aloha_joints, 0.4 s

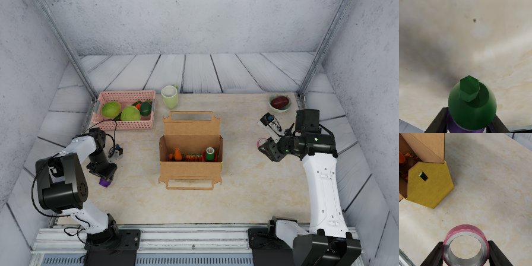R joints -7 66 71 -67 -28 -40, 266 -257 258, 48 41 -78, 64 -76 0, 47. L joints 12 97 58 -58 -7 37, 239 374 44, -15 9 -98, -43 -90 -2, 41. Camera -140 -36 950, 55 1 -83, 0 -100 -2
[0.211, 1.694, 1.005, -1.013, -0.119, 0.643, 0.44, -0.120, 1.152, 1.244, -1.162, -0.488, -0.698, 0.51]

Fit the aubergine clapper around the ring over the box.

[0.128, 1.899, 1.144, -1.179, -0.219, 0.522, 0.00, -0.120, 1.152, 1.244, -1.162, -0.488, -0.698, 0.03]
